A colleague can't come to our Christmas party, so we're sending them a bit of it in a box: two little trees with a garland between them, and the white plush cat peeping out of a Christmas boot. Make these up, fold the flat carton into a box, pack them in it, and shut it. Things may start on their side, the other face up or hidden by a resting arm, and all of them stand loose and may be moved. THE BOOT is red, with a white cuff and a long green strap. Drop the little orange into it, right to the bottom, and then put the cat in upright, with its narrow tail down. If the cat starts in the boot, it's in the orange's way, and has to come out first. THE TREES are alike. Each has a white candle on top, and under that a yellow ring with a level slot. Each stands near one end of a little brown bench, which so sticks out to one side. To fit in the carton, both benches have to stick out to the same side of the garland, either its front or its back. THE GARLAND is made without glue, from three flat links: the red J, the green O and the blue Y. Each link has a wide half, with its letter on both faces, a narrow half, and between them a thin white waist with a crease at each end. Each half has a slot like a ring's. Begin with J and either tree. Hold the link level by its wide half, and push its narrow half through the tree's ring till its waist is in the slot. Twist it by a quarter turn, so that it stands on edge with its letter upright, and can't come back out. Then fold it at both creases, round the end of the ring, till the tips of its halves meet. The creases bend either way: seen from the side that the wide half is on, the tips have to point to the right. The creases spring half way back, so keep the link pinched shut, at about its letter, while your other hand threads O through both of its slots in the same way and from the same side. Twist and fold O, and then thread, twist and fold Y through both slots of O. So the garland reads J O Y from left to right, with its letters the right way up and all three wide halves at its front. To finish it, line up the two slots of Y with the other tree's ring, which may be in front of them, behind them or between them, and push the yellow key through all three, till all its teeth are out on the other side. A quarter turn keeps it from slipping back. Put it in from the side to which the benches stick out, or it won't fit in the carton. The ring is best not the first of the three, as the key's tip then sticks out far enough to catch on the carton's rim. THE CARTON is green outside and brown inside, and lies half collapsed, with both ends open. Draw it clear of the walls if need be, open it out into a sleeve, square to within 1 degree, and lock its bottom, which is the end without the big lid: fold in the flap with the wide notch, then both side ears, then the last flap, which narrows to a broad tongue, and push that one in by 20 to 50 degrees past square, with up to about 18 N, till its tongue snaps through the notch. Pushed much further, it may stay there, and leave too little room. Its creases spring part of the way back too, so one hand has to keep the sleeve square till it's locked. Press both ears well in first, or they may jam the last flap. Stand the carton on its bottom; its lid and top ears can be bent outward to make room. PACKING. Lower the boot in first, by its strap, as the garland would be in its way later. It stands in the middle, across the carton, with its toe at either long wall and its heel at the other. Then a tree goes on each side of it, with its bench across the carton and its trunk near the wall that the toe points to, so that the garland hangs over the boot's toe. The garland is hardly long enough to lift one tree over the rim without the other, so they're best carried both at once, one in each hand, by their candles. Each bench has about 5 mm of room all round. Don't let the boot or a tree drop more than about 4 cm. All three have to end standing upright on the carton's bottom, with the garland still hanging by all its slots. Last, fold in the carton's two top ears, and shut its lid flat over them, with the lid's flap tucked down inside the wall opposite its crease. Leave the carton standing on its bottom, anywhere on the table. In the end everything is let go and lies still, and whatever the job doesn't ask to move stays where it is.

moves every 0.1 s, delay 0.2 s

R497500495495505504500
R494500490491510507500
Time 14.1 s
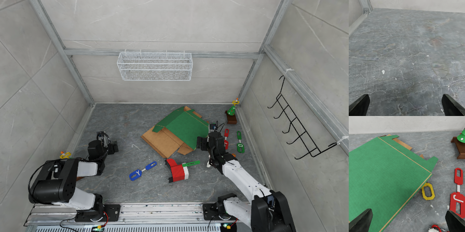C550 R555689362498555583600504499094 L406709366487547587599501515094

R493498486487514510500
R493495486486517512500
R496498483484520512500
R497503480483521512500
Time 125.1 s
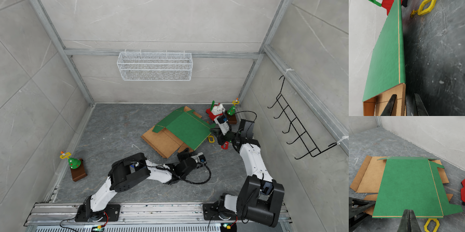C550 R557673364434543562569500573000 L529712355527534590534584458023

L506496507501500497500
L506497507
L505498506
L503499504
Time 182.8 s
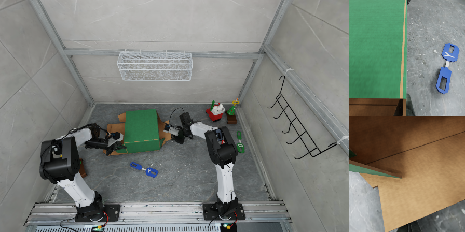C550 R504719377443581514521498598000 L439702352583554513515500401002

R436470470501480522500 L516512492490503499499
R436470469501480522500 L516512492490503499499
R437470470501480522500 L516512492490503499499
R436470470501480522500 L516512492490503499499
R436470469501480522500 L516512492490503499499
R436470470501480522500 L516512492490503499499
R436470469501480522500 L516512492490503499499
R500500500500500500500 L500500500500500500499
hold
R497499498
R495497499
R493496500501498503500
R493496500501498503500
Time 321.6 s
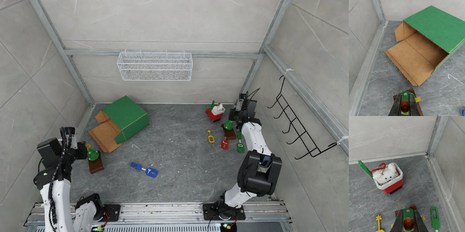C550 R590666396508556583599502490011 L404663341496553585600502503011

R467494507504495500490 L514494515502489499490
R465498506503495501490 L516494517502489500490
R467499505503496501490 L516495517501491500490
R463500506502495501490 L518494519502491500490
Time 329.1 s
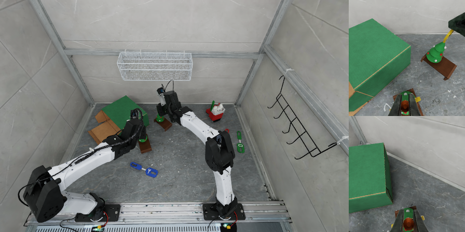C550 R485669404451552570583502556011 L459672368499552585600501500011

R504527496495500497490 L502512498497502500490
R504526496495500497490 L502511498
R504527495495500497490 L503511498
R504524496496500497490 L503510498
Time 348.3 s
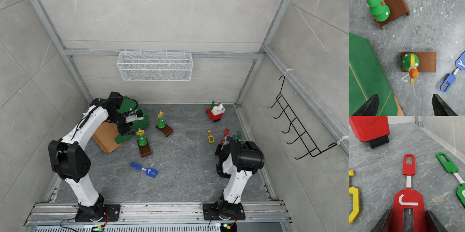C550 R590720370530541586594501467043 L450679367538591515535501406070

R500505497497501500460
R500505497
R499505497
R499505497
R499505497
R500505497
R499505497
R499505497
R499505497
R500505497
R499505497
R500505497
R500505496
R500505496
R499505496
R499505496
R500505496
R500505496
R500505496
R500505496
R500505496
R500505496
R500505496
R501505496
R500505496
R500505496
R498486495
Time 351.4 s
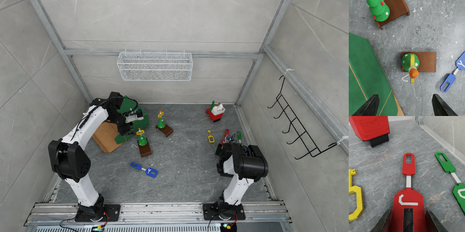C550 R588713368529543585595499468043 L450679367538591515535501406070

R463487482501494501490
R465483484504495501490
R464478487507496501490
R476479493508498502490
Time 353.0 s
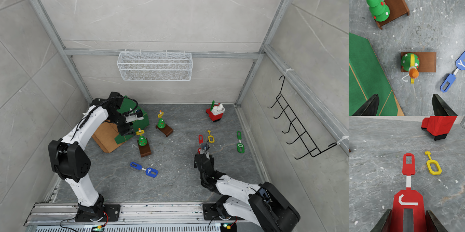C550 R545706346504548587600493499043 L450679367538591515535501406070

R471470498509501508490
R469471496509500508490
R460471492508498508490
R469474497508500509490
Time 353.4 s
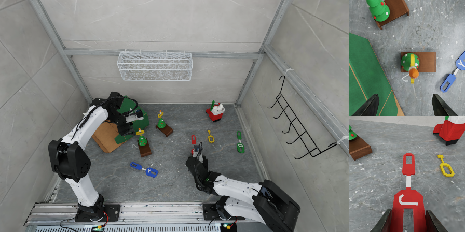C550 R533702341498546589600493506043 L450679367538591515535501406070

R470474497507500509490
R467474495507500509490
R457472491507497509490
R465474495507499510490
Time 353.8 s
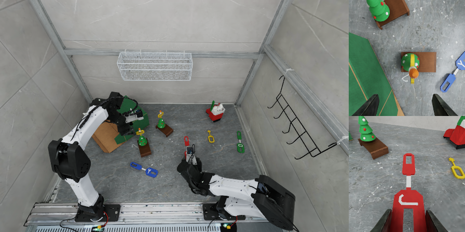C550 R523699337493546589599493512043 L450679367538591515535501406070

R468475495506500510490
R466475494506499510490
R456473490506497510490
R465475494505499510490
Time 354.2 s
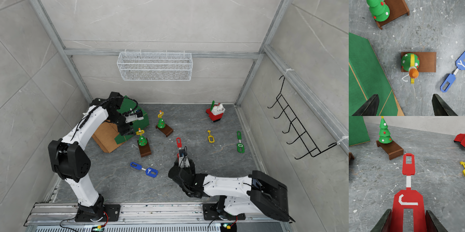C550 R515697333488545589598493517043 L450679367538591515535501406070

R465475493505499510490
R464476492505498510490
R455475488505496510490
R464477492504498510490
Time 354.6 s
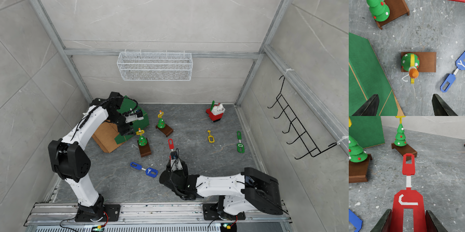C550 R505694329483544588597493522043 L450679367538591515535501406070

R464476493504498510490
R463476491504498510490
R455475487504496510490
R463477491503498510490
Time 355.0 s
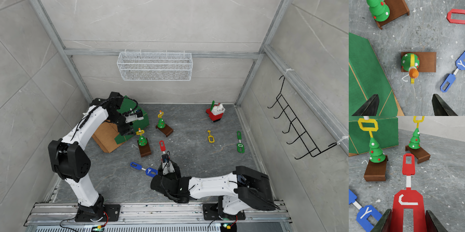C550 R495692325477543587596493528043 L450679367538591515535501406070

R464476493503498510490
R465477494503498509490
R464478493503498509490
R468479501503498509490
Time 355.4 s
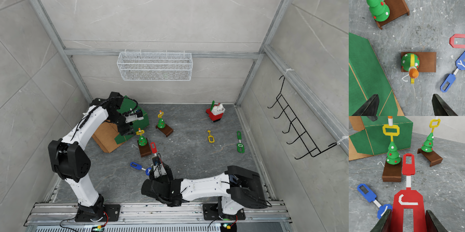C550 R483689321471542586594494534043 L450679367538591515535501406070

R475481510503499509490
R478482514503500509490
R479482512502500510490
R478481512502499511490
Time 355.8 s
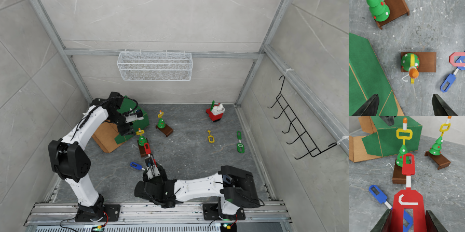C550 R479689321471542586593492535043 L450679367538591515535501406070

R480482511501499511490
R481482512501499511490
R480482512501499512490
R480482511502499512490
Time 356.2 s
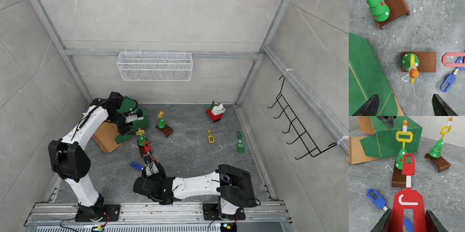C550 R478688324472542586593491535043 L450679367538591515535501406070

R480482512502499512490
R481482509502499512490
R482481507502499512490
R483481505502499512490
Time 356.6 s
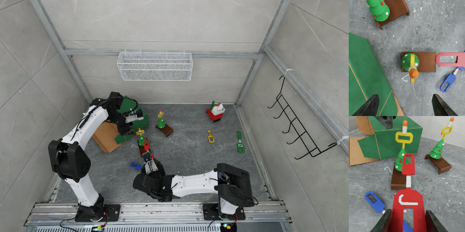C550 R477689326471542586593491535043 L450679367538591515535501406070

R483481504501499512490
R484481504501499512490
R484481504501500512490
R485482504502500512490
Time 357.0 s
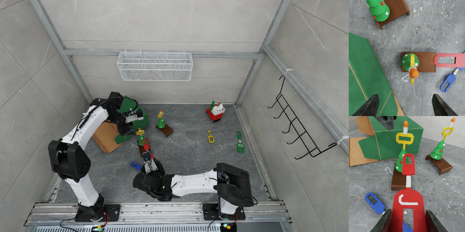C550 R476688326471542586593492536043 L450679367538591515535501406070

R485482505502500511490
R486483505502500511490
R486483505502500511490
R486483504502500511490
R486483504502500511490
R486483505502500511490
R486482505502500512490
R486482504502500512490
R486483505501500512490
R486483504501500511490
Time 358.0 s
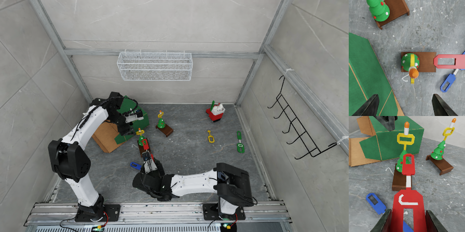C550 R476688326470542586593492536043 L450679367538591515535501406070

R486483504501500511490
R486483504502500511490
R487483504502500511490
R487483504502500511490
R487483504501500511490
R487483504501500511490
R487483504502500511490
R487483504502500511490
R487483504502500511490
R486483508501500511490
R485483513501500510490
R485484512501500510490
R485485511500499509490
R485486509500498509490
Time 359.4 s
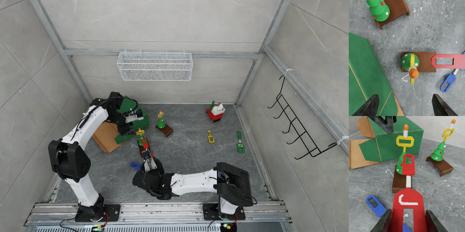C550 R475687329471542586593493535043 L450679367538591515535501406070

R485486510500498508490
R486487511501499508490
R485487511501498508490
R485487511501498508490
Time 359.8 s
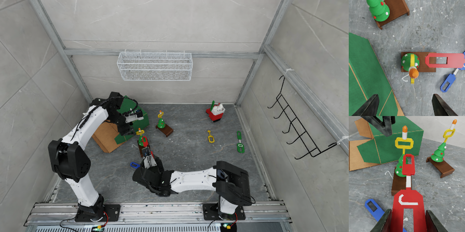C550 R475687331471543585593493535043 L450679367538591515535501406070

R485485509501498509490
R485484506501499509490
R486484504501499509490
R487485503502499509490
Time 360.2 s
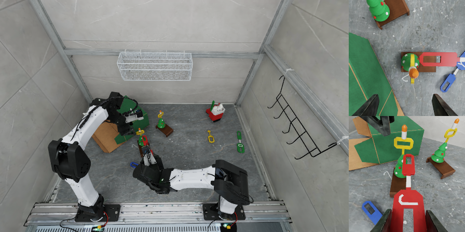C550 R474688333470544585593493536043 L450679367538591515535501406070

R488487503502499509490
R489488503502499508490
R489488503501499508490
R489488503501499508490
R489488503501500508490
R490488503502500508490
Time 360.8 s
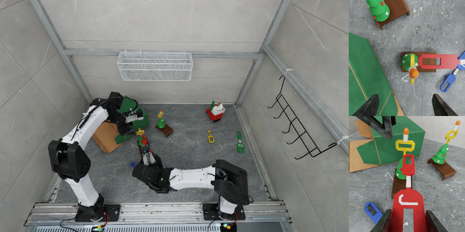C550 R474687333470544585593494537043 L450679367538591515535501406070

R490488503502500508490
R490487503502500508490
R490487503502500508490
R490487503502500508490
R490488503502500508490
R490488503502500508490
R490487503502500508490
R490487503502500508490
R490488503502500508490
R490487503502500508490
R490488503502500508490
R490487503502500508490
R490487503502500508490
R490488503502500508490
R490487503502500508490
R490487503502500508490
R490487503502500508490
R490488503502500508490
R490487503502500508490
R491488503502500508490
R491488503501500508490
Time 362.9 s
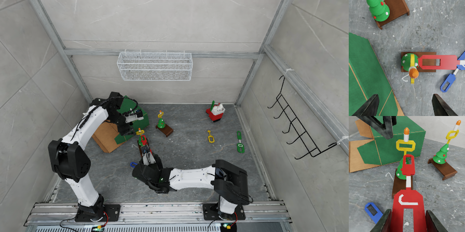C550 R473687333469543585593494537043 L450679367538591515535501406070

R491488503501500507490
R491489503501500507490
R491489503501500507490
R492490503501500507490
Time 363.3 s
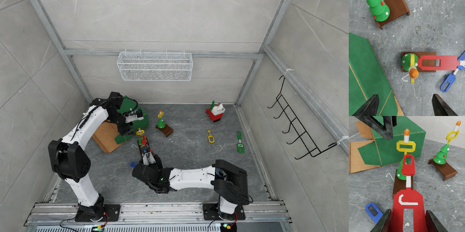C550 R473686333469543585593495537043 L450679367538591515535501406070

R492490503501500506490
R492490503501500506490
R492490503501500506490
R493491503501500506490
R493491503501500506490
R493492502501500506490
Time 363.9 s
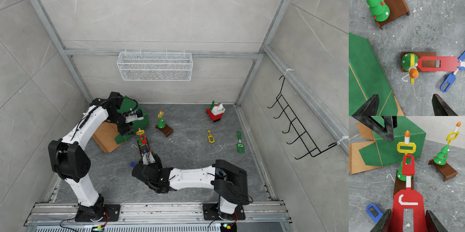C550 R473686333469543585593495536043 L450679367538591515535501406070

R494492502501500506490
R494492502501500506490
R494492502501500505490
R494493502501500505490
R494493502501500505490
R494493502501500505490
R494492502501500505490
R494493502501500505490
R495493502501500505490
R496494501501500504490
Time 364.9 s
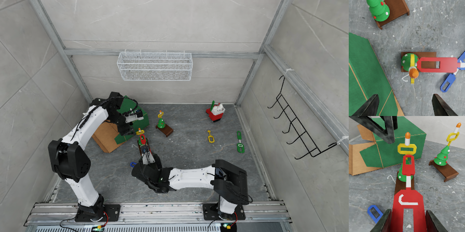C550 R472685333468542585593496536043 L450679367538591515535501406070

R496495501501500504490
R497495501501500503490
R497496501500500503490
R497496501
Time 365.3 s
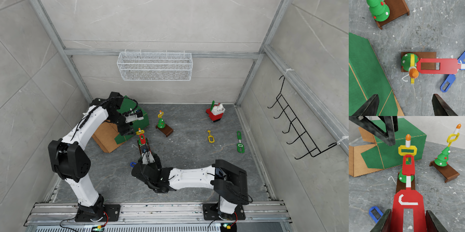C550 R472685333468541585593497536043 L450679367538591515535501406070

R497496501
R497496501
R497496501
R498497501
R498497501
R498497501
R498497501
R497497500501500503490
R496497500502500504490
R496497500502500504490
R497498500502500503490
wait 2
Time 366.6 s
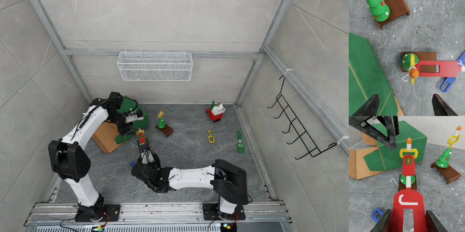C550 R470684334466540585593500536043 L450679367538591515535501406070

hold
R501502500
R502502500
R503503500
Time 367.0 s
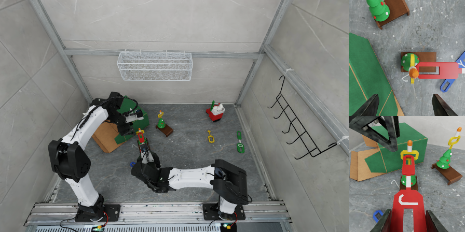C550 R470683334466539586593501537043 L450679367538591515535501406070

R503504500
R503504500
R503504500
R504504499
R504504499
R504504500
R504503500
R504503500
R503503499
R504503500
R504503500
R504503500
R504503499
R504503500
R503503500
R503501500
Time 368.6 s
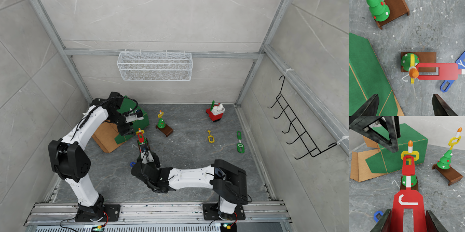C550 R470684334466539586593501537043 L450679367538591515535501406070

R503501500
R502501502
R502501503
R501501503
R500501503
R500501504
R499500505
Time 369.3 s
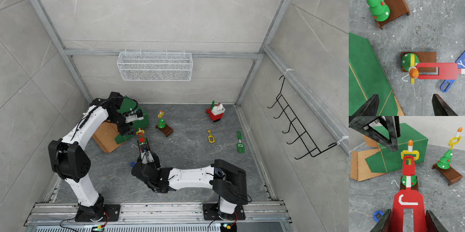C550 R470684334466539586593501537043 L450679367538591515535501406070

R499499505
R498498505
R497497505
R496496505
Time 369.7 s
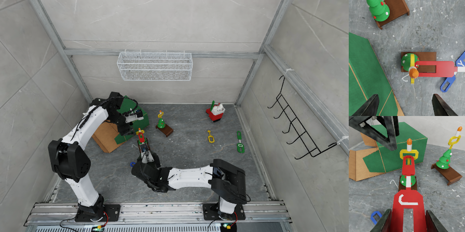C550 R470685335467539586593499536043 L450679367538591515535501406070

R495496505
R494495505
R493494505
R493493505501499503490
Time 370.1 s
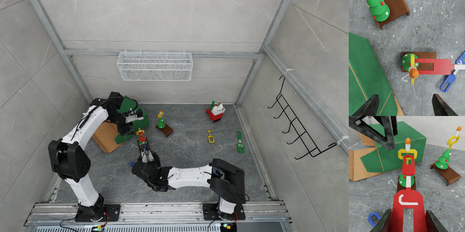C550 R470685336468539586593499536043 L450679367538591515535501406070

R494493504501499503490
R494494503500499503490
R495495502
R495495502
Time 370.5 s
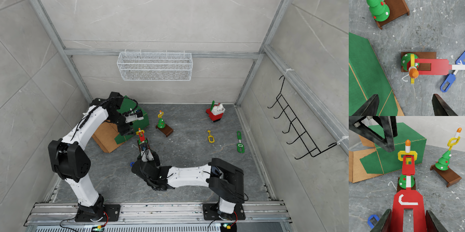C550 R470685337468538587593499536043 L450679367538591515535501406070

R495495502
R495495501
R495495501
R495495501
R495495501
R495495501
R496496501
R497497501
hold
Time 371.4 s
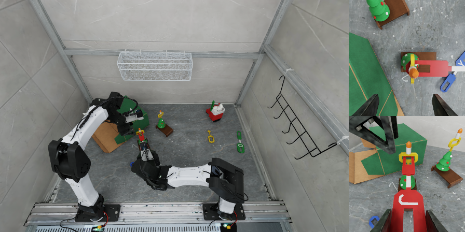C550 R469684337467538586593500536043 L450679367538591515535501406070

hold
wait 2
R497500507
R495500514
R494500519499500500490
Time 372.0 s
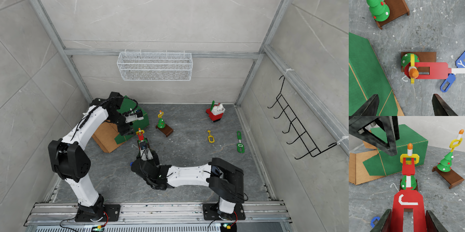C550 R469684338466538586593501536043 L450679367538591515535501406070

R493500520
R492498519499498500490
R491499518498498499490
R493499511
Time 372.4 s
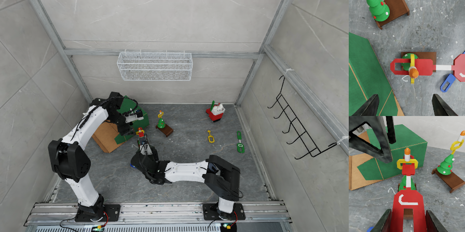C550 R467684345467539586594501535043 L450679367538591515535501406070

R494500510
R496503508499498498490
R496505510498499498490
R498505507
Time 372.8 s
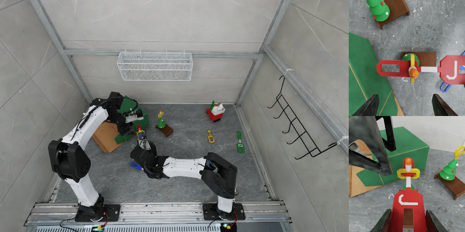C550 R465683350466539585593503536043 L450679367538591515535501406070

R498503505
R498503504499499498490
R498503506499499497490
R498504507499499497490
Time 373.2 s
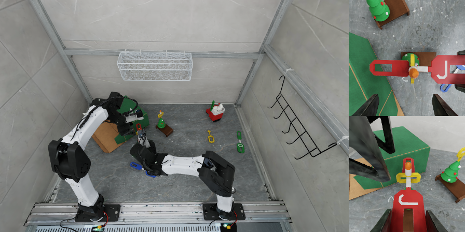C550 R464683352466540585593504536043 L450679367538591515535501406070

R498504507498499497490
R499504504499499498490
R500504501
R501504499
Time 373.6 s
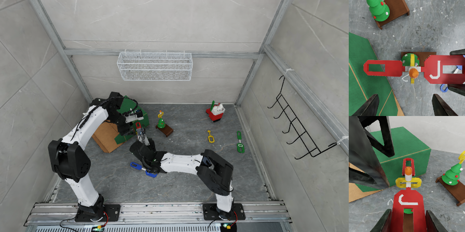C550 R463683355466540585593503535043 L450679367538591515535501406070

R501504498
R501504498
R501504498
R501504498
R501504498
R501504498
R501504498
R501504499
R501504499
R501504499
R501504499
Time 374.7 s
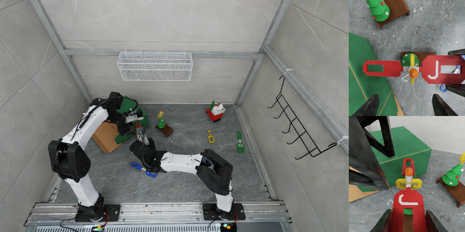C550 R463683355466541585593502536043 L450679367538591515535501406070

R501503499
R501503499
R501503499
R502503499
R502503499
R502503500
R501502500
R501502500
R501502499
R501502499
R501502499
R501502499502500492490
R501503499505500485490
R501502500508501479490
R499497499510501476490
